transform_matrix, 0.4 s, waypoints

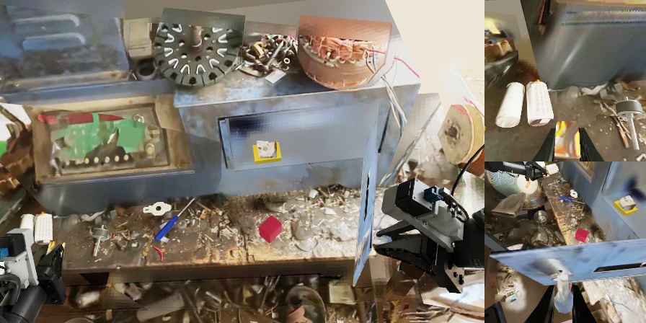R 174 -212 185, 49 66 -57, 80 -59 0, 18. L 400 291 27, 89 -32 -33, -33 -94 2, 24. Camera 3 -2 712, 56 -11 -82, -29 -95 -8
right matrix: 0.336 0.804 0.490 0.174 0.457 -0.594 0.662 -0.212 0.824 0.001 -0.567 0.185; gripper: 0.018
left matrix: 0.321 -0.331 0.888 0.400 -0.097 -0.944 -0.317 0.291 0.942 0.016 -0.335 0.027; gripper: 0.024

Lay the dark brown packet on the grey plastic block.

right matrix: 0.341 0.798 0.497 0.175 0.458 -0.603 0.653 -0.215 0.821 0.005 -0.571 0.185; gripper: 0.013
left matrix: 0.270 -0.308 0.913 0.379 -0.086 -0.951 -0.296 0.190 0.959 0.002 -0.283 0.076; gripper: 0.018
